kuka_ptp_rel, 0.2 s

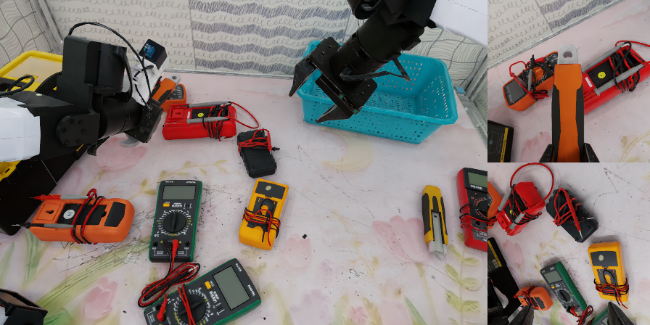R joints 27 102 102 -65 -16 60, 362 -79 220, 23 42 -88, -45 -75 -48, 59. L joints -21 76 46 -3 -13 16, 390 207 168, 83 -8 -55, -29 -90 -32, 22. Camera -71 -1 560, 66 4 -75, 8 -100 1

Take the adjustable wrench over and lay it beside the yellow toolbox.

R: PTP_REL {A1 -0.29, A2 -0.39, A3 -0.33, A4 -0.17, A5 -0.13, A6 -0.28}
R: GRIP(60.2)
L: PTP_REL {A1 5.95, A2 1.38, A3 0.29, A4 0.65, A5 4.67, A6 -0.53}
L: GRIP(0.0)
